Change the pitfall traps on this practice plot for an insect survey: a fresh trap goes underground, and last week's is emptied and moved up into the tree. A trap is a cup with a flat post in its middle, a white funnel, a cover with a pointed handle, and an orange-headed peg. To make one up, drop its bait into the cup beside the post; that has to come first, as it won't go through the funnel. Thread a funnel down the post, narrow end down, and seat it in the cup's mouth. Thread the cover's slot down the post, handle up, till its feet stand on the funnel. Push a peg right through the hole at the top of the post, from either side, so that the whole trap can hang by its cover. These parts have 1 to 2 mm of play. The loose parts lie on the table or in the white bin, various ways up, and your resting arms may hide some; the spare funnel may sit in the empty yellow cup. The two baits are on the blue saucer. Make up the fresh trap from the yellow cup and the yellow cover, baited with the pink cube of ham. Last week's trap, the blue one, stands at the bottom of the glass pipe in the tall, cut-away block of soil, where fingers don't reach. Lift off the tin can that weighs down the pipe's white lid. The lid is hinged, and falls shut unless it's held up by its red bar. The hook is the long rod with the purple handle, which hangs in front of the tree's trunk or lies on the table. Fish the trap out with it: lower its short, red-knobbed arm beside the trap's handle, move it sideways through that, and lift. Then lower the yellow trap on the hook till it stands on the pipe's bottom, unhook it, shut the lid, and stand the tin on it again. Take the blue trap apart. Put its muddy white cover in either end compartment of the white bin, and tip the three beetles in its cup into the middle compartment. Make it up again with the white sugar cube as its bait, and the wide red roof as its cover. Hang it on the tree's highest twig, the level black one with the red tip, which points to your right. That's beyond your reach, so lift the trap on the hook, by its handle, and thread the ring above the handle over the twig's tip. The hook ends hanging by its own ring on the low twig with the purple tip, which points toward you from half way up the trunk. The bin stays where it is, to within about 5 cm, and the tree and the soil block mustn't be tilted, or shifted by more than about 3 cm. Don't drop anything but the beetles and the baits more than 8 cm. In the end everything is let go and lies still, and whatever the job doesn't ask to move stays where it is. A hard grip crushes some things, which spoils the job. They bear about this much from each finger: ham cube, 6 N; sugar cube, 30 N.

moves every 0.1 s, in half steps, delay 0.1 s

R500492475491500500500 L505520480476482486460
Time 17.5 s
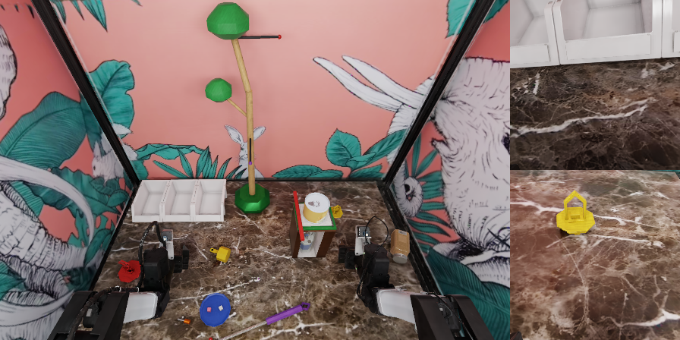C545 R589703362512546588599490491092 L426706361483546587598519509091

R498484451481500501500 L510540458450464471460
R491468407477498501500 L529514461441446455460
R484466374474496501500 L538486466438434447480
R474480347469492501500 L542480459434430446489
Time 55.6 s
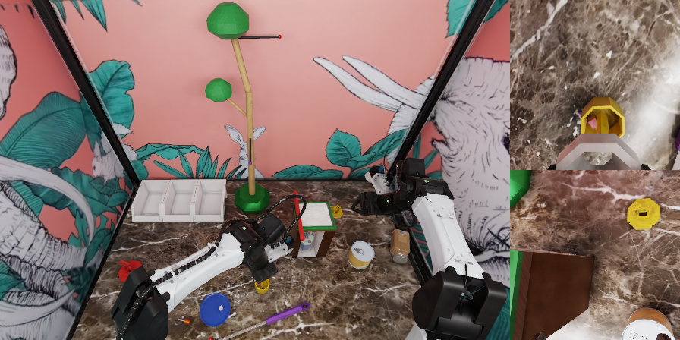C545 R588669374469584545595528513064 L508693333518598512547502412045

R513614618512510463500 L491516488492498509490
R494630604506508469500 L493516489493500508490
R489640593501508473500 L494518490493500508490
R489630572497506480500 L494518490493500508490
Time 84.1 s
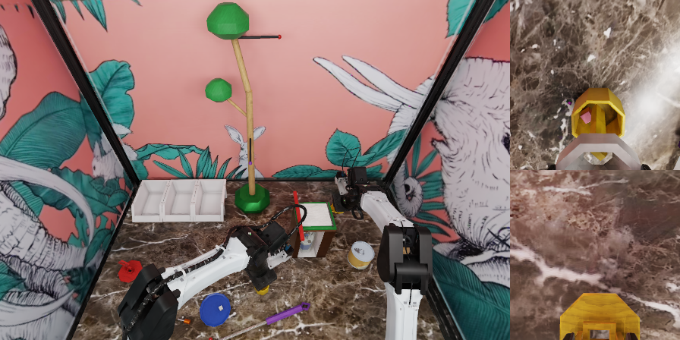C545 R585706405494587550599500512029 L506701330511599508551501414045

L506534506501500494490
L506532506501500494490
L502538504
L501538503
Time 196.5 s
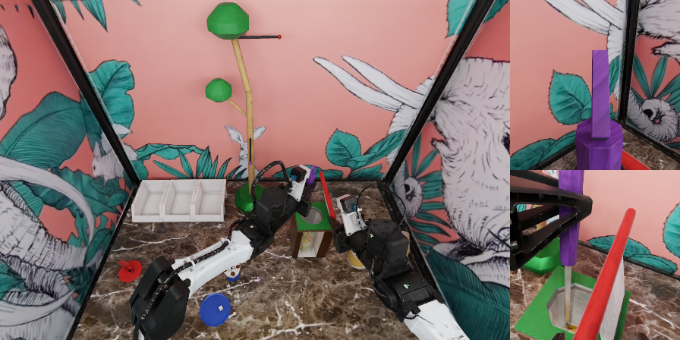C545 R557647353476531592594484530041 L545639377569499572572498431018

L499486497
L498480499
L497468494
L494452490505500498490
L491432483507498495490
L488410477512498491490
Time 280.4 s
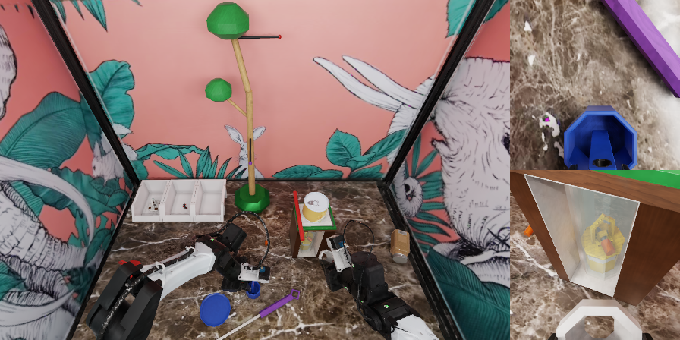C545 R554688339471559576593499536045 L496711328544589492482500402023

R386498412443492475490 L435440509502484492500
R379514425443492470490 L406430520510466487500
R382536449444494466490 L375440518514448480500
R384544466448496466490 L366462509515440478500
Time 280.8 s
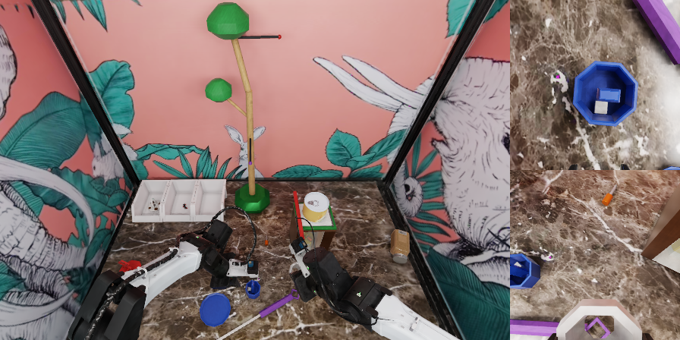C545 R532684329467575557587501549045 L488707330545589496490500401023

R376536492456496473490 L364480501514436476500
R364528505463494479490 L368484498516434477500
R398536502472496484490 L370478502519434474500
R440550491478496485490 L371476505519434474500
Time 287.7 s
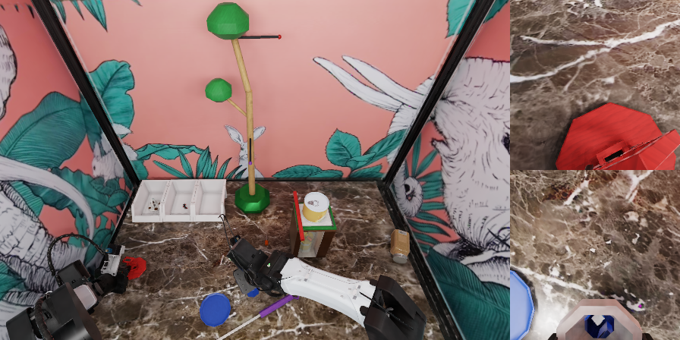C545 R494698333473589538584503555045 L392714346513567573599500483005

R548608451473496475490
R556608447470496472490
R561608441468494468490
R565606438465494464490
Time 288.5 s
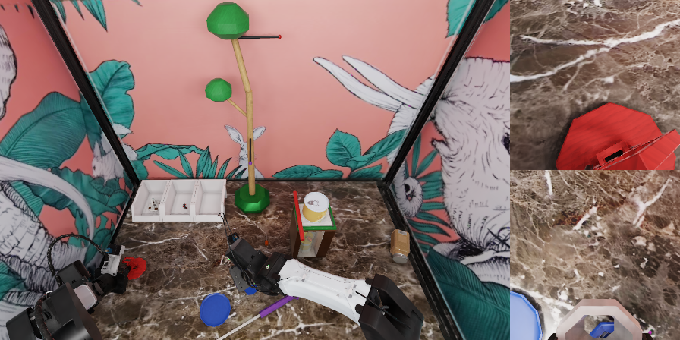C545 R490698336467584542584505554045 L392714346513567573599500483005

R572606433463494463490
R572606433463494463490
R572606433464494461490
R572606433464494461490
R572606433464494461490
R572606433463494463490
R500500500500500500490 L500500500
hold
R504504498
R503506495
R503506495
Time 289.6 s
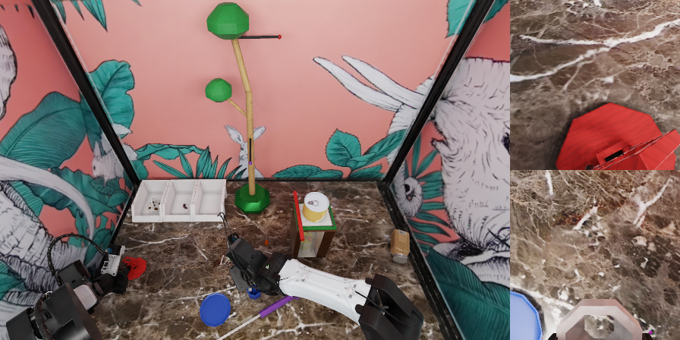C545 R490698336467584542584506555045 L392714346513567573599500483005

R503506495
R503506495
R503506495
R502504497
R502504497
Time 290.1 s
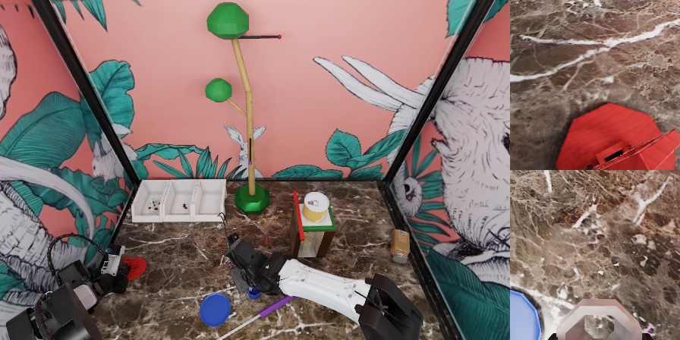C545 R490698336467585542584505554045 L392714346513567573599500483005

hold
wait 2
R506492494497500498490 L500500500500500500540
R510480490494500494490 L500500500500500500540
R523480481488498489490 L500500500500500500531
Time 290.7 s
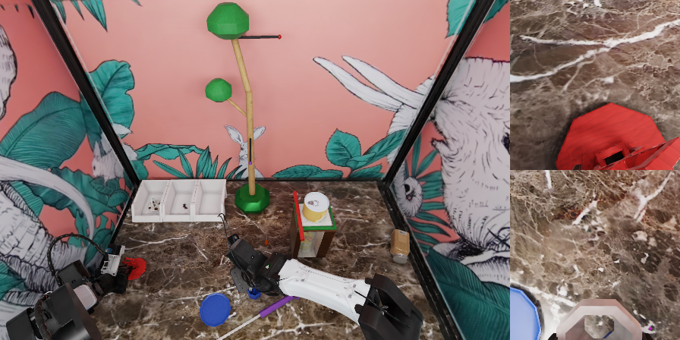C545 R490698335468586541584505555045 L392714346513567573599500483030

R529482473486498485490 L500502500500500500507
R540492463483496481490
R546496459480496479490
R545492461481496480490 L498490487500498500500
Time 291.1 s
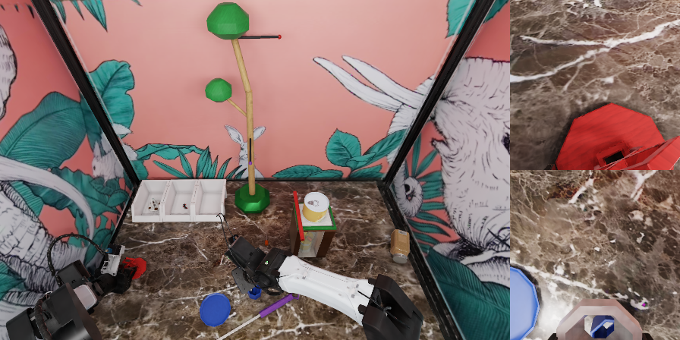C545 R493697333473590535583503555045 L392714346513567573599500483049

R539484464482496483490 L499478474500496500500
R530484476488498489490 L496472475499480497500
R521486484494498494490 L493478480498466495500
R514490492 L499492486495458493500
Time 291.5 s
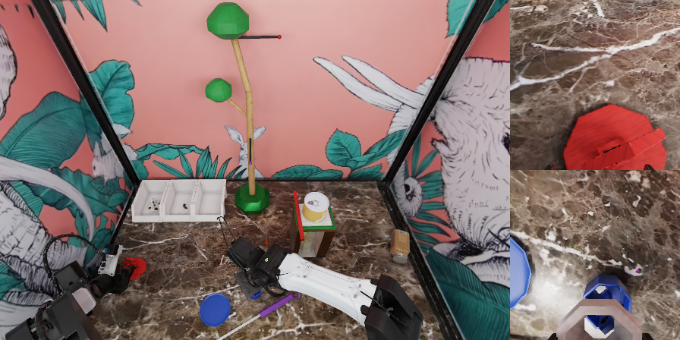C545 R498697328481595526583501556045 L391710344509566575599502487049

R509488496 L499500493495458493500
R508486498 L501496498498458496500
R508486498 L496492500499458497500
R505486498 L494490499500456500500
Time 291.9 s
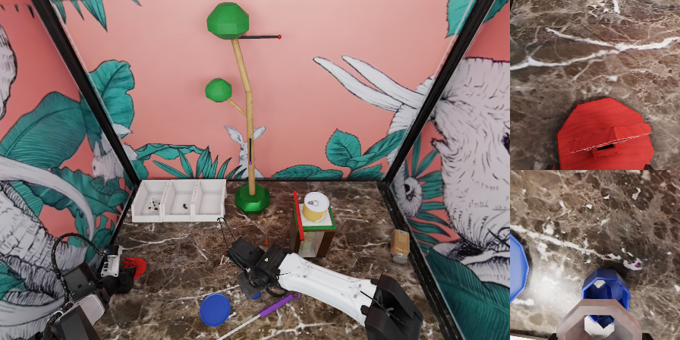C545 R499697327482595525583501556045 L394709343498568573600499504049

R504486500 L494490499500456500500
R503490499 L496492500500464500500
R503496499 L495492502502474501500
L495492502502480501500
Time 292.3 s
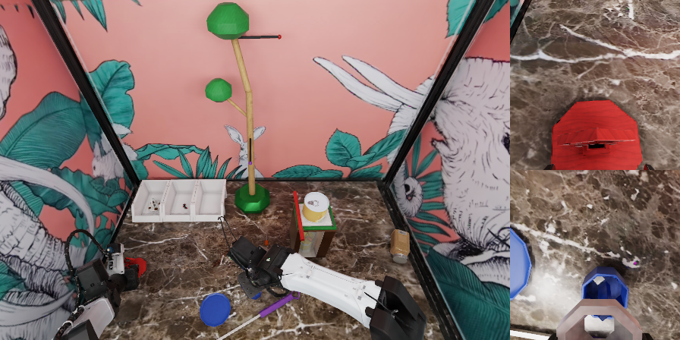C545 R499695327481595525582501557045 L396707343486568572598499520049

R502504501 L499494502502484501500
R503504499 L501494503503488502500
R503504499 L496498502502492501500
R501504498 L493500501502494501500
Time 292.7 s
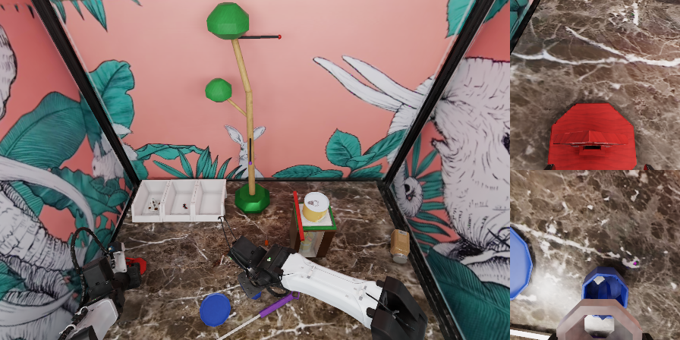C545 R499695327481595526582501557045 L397707343482568571597499525049

R501504498 L492498502
R501504498 L492498502
R502504501 L492498502
L495498502
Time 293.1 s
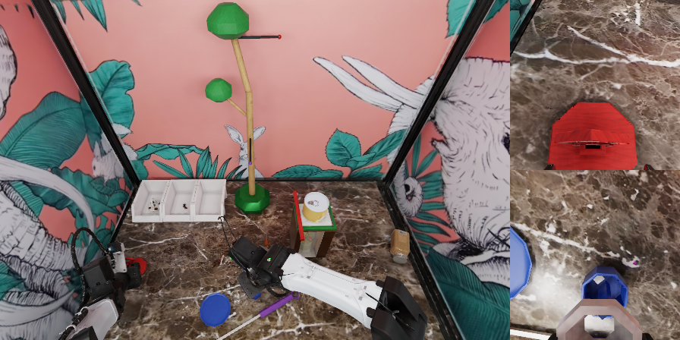C545 R499695327481595525582501557045 L397706343481568571596499526049

L496500500
hold
hold
hold
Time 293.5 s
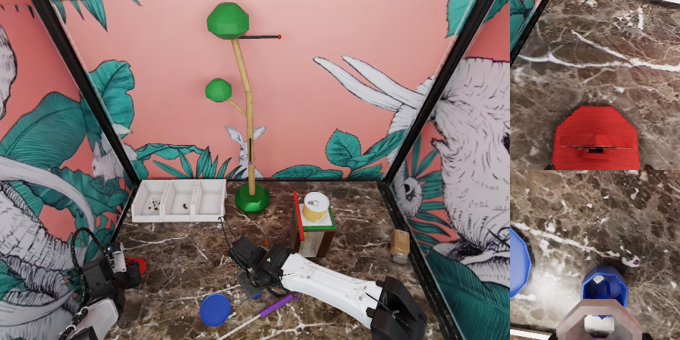C545 R499695326481595525582501557045 L396706343480567572596499527049

hold
L497514510
L494524519501500503500
L492524518
L494518519
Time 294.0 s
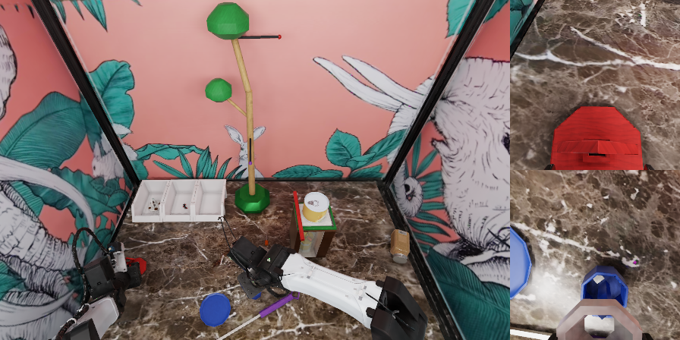C545 R499695326481595525582501557045 L396709344480568571596499527049

L495508520
L495510520
L498508515
L498508515
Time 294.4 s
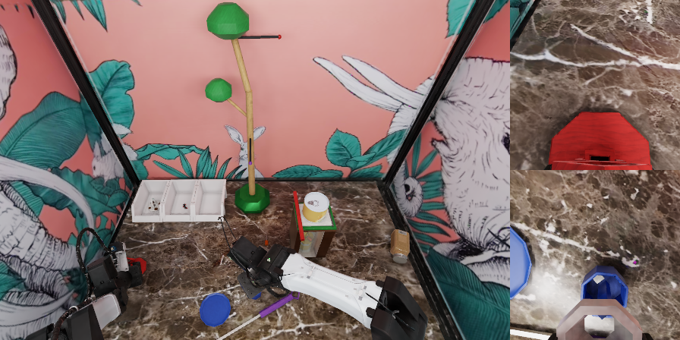C545 R499695326481595525582501557045 L395712346480567571596500527049

L499508513500502500500
L501514514
L501514514
L498506515
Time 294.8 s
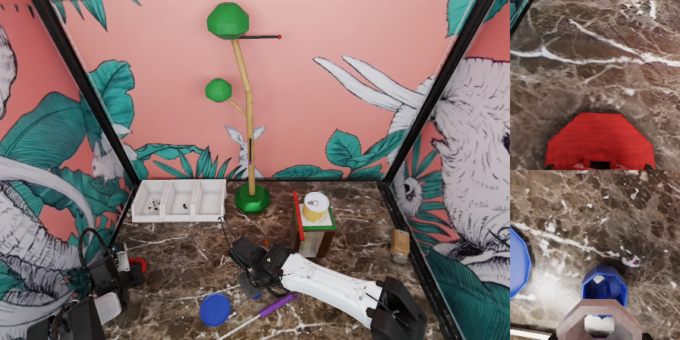C545 R499695326481595525582501557045 L395714347480568571596500527049

L499498513
L498494512
L499494511
L499496511
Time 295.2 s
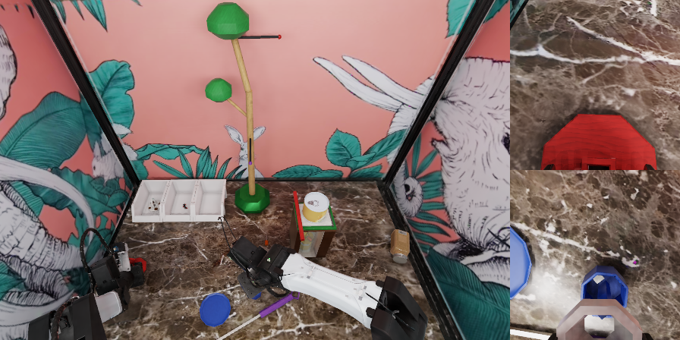C545 R499695326481595525582501557045 L395715347480568571596500527049

L500496509
L500496509
L500494509
L499494506
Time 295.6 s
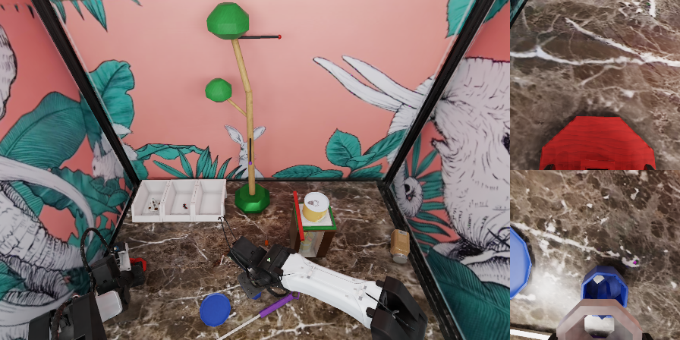C545 R499695326481595525582501557045 L395715348480568571596500527049

hold
hold
hold
L500502500498500499460
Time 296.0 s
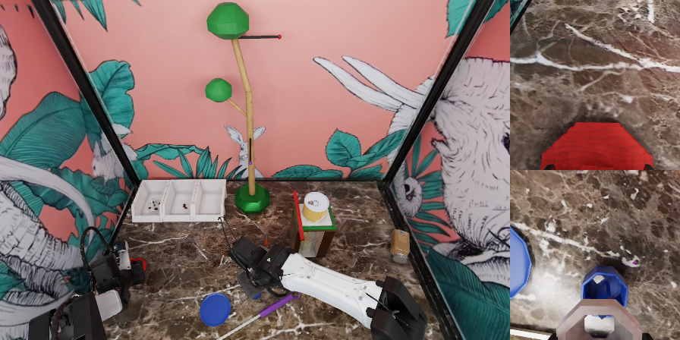C545 R499695326481595525582501557045 L395714349480567571596500527049

L500500500498500499460
L501502498498500499470
L502504497498500499472
L503506495498500499472
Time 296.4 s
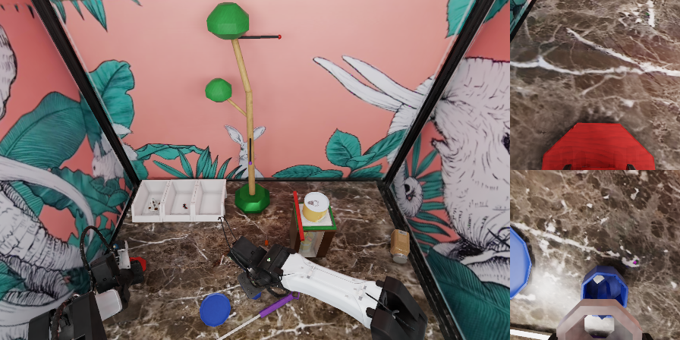C545 R499695326481595525582501557045 L394714349480567572596500527029

L503506495498500499472
L503506495
L503506495
L502504497
L502504497
L502504497
L502504497
L502504497
L502504497
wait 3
L511478493498506496490
L525454484494512494490
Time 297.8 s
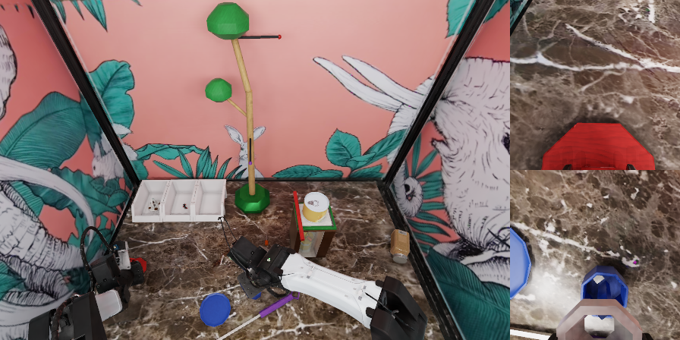C545 R499696326482595525582501557045 L395714349480567571596500527029

L588446467504552493490
L643440459516590493490
L676460441519608490490
L687484422513610489490
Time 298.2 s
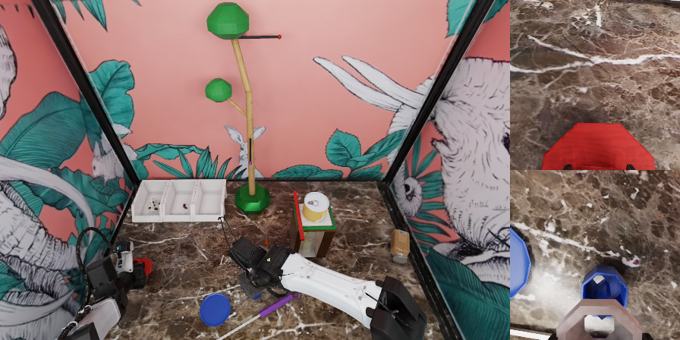C545 R499696326482595525582501557045 L406707344498565576600497505029

L683484420516606488490
L680476423519604490490
L674470429522602490490
L668468430525600489490
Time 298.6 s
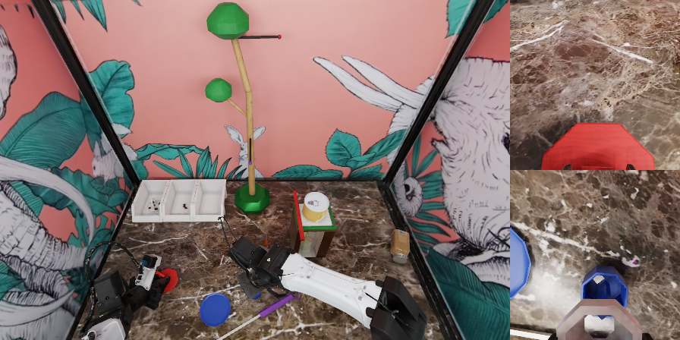C545 R499696326482595525582501557045 L432705333538560571590495457029

L666470426523598488490
L665472421520596486490
L645472426517586487490
L626474436516576488490
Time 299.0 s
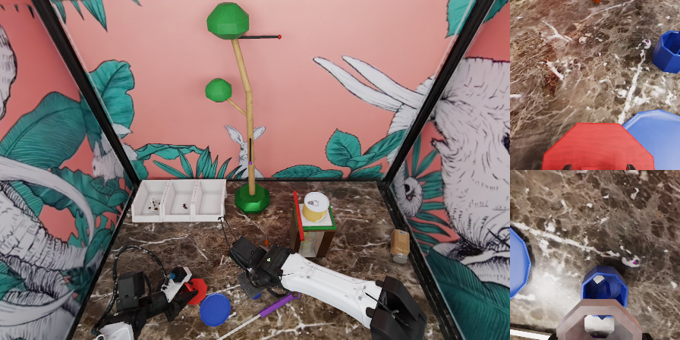C545 R499696326482595525582501557045 L454703324567554551563496422029

L576480460510548490490
L538478482509526492490
L511474501511510493490
L508472507511508493490
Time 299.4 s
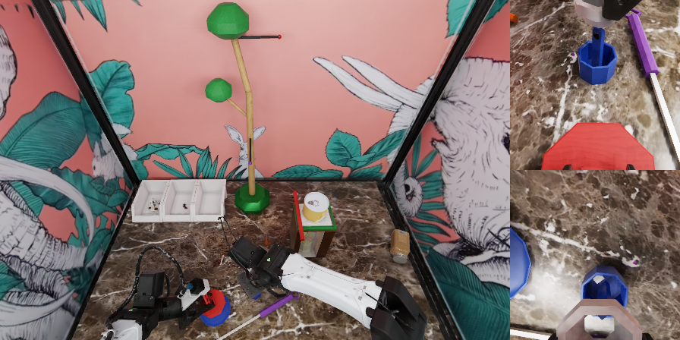C545 R499696326482595525582501557045 L469703315581551529537495407029

L508474507511508493490
L508474507511508493490
L505476507510506494490
L503480506507504495490
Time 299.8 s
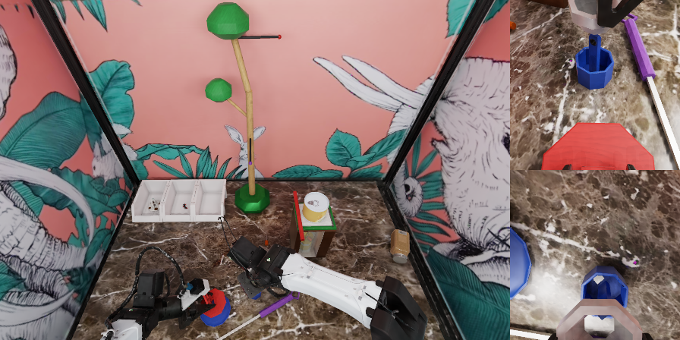C545 R499696326481595525582501557045 L470702315582549529535497406029

L501488503
L500496500
hold
hold
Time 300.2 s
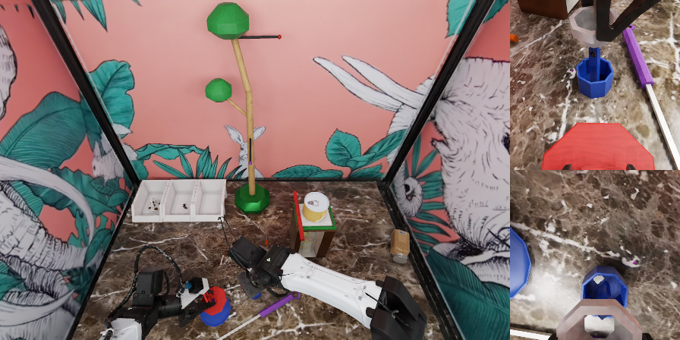C545 R499696326481595525582501557045 L470700316584546529533499406029

hold
R502502501500506500490
R502504504502512501490
R504508505502514501490
R506512506502514501490
R507518504501510498490
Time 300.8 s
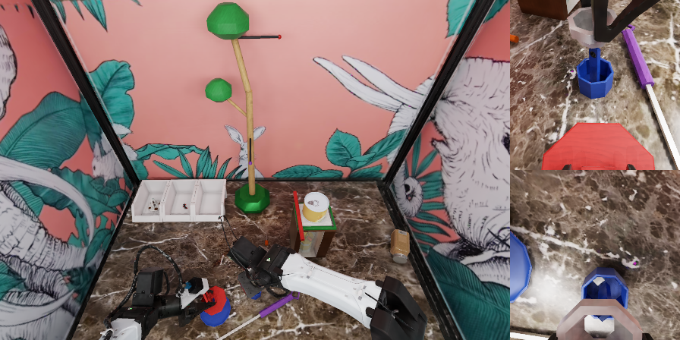C545 R499695327481595526584501555045 L470700316584546529533499406029

R512524500500508496490
R513524498500506496490
R515522497498506495490
R514518496500506496490
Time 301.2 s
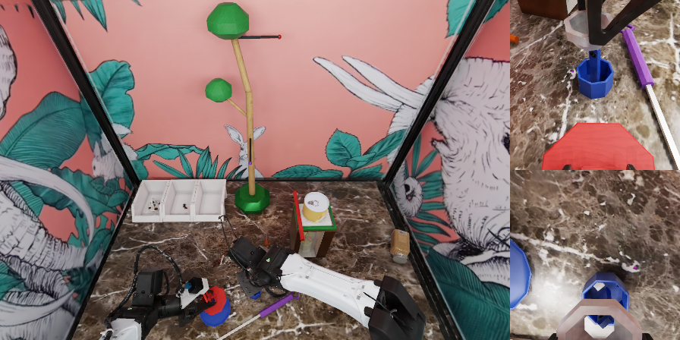C545 R499696328481594527585502553045 L470700316584546529533499406029

R514516496500504496490
R514516496500504496490
R514516496498504495490
R511510497
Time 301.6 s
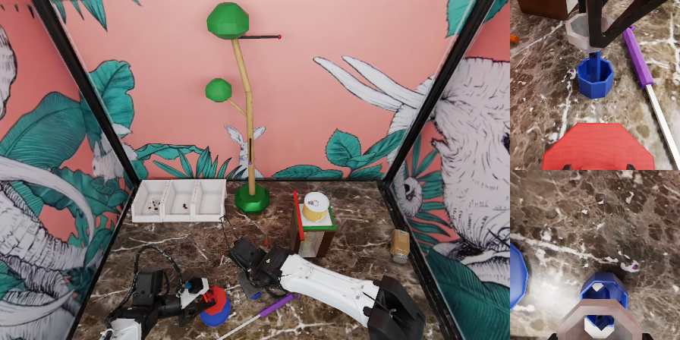C545 R499697328482594527585501552045 L470700316584546529533499406029

R505506498
R505504498
R504504498
R502502497
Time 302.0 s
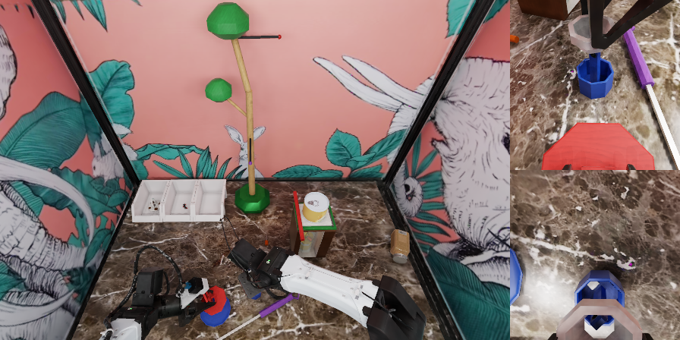C545 R500698328483595528586501551045 L470700316584546529533499406029

R502502497
R502502497
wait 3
R503504495
R505506491
R502510492
R498508496
R493512501
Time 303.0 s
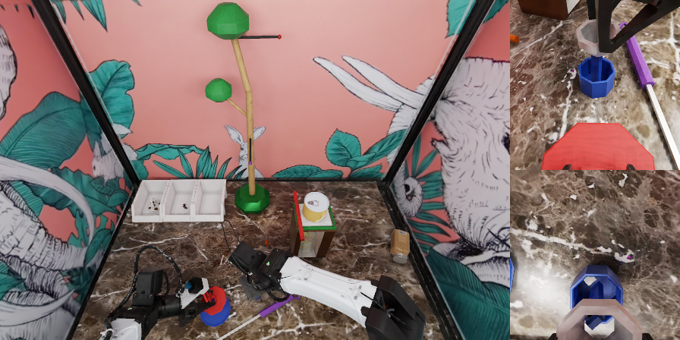C545 R501700326485595526586499551045 L470700316584546529533499406029

R491518504504500505490
R490528506504500505490
R487530506504500505490
R486522508505500507490
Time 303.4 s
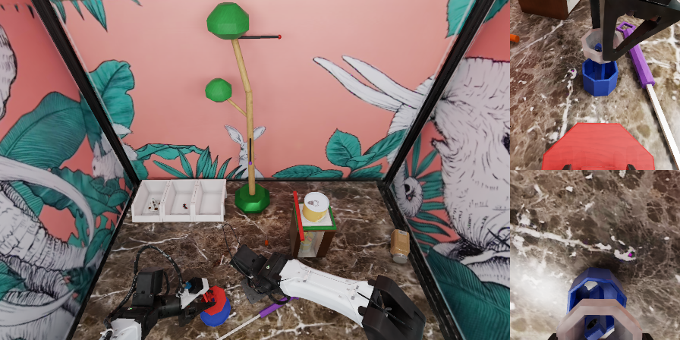C545 R502704325486596526586499551045 L470700316584547529533499406029

R485518510505500507490
R485512510505500507490
R483510509505500507490
R486510508503500506490
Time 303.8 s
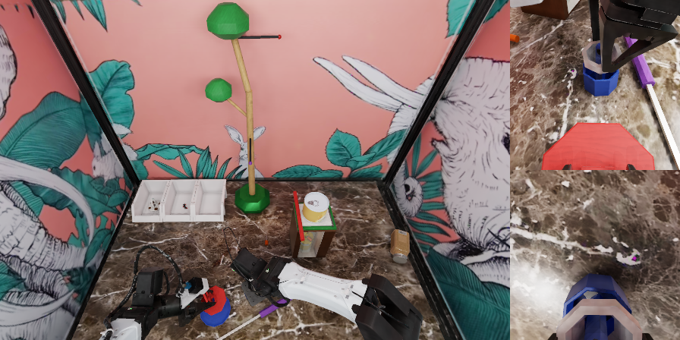C545 R502708325486595526586499551045 L470700316584547529533499406029

R489512507
R489514507
R489514507502500504490
R489508507
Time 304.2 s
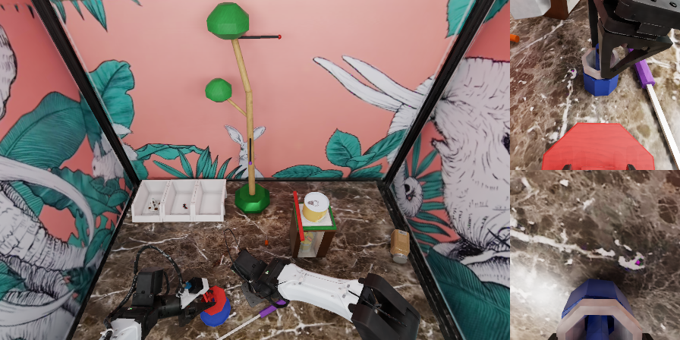C545 R502711326485595527586499551045 L470700316584547529533499406029

R489502507
R492502507
R492502507
R492502507
R492502507
R493502505
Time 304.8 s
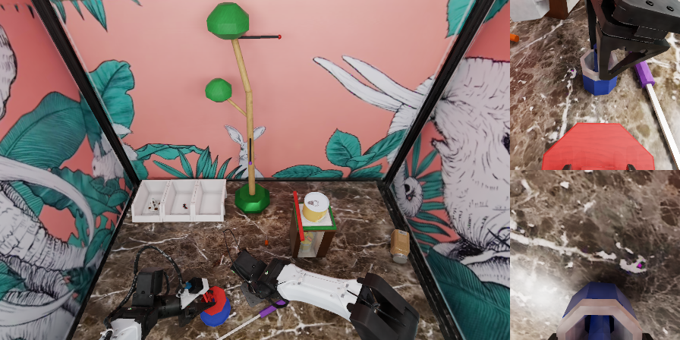C545 R501711326485595527586499551045 L470700316584547529533499406029

R494502503
R496502502
hold
hold
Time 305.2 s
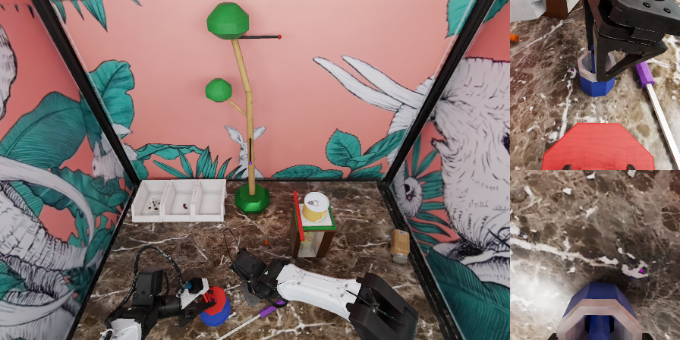C545 R501711327484595528586500551045 L470700316584547529533499406029

hold
hold
R500502500498500499515
R500502500498500499515
